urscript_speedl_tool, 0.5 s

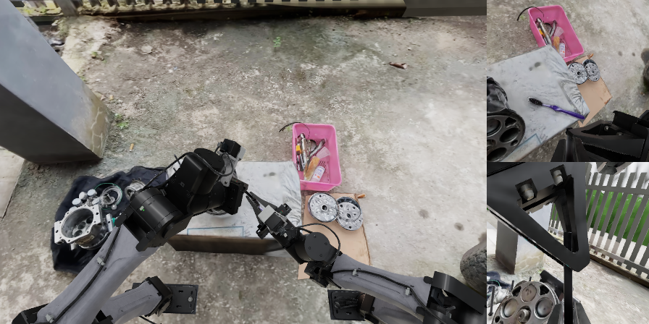R 11 589 195, -69 -17 71, 72 -25 64, 11. L -12 545 208, 58 70 42, 79 -36 -50, 7. Camera 1106, -2 89 45, 100 2 0

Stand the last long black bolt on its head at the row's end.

speedl(in_tool([0.000, 0.001, -0.010, 0.00, 0.00, 0.00]), a=5) # right
rq_move(176) # right
speedl(in_tool([-0.002, 0.003, 0.000, -0.01, 0.00, 0.04]), a=5) # left
rq_move(255) # left
